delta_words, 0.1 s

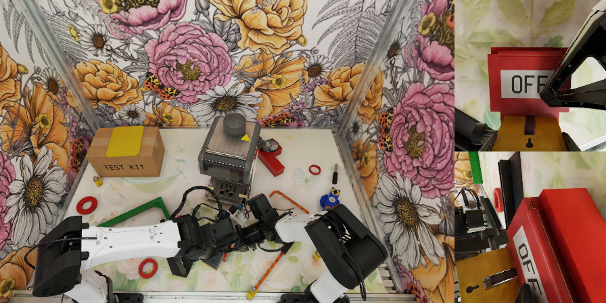R -14 825 283, -84 49 -22, 47 87 13, 0. L -53 793 263, 13 96 24, 87 1 -49, 52. Camera 883, 0 77 64, 100 1 0

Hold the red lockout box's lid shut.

R right 0 tipaway 0 L right 0 close 35
